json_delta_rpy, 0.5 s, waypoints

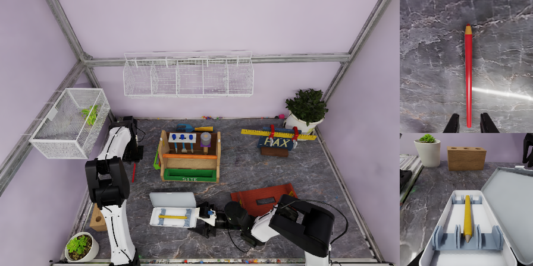R 182 102 59, 13 96 -25, 99 -12 7, 67. L 436 385 59, -1 15 -99, 9 -98 -15, 20. Camera -60 60 872, 64 1 -77, 0 -100 -2

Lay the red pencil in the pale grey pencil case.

{"right": {"position": {"x": 0.0, "y": 0.0, "z": -0.2}, "rotation": {"roll": 0.0, "pitch": -0.1, "yaw": 0.1}, "grip": 0.56}, "left": {"position": {"x": -0.2, "y": 5.3, "z": -28.7}, "rotation": {"roll": 0.0, "pitch": -0.1, "yaw": 0.4}}}
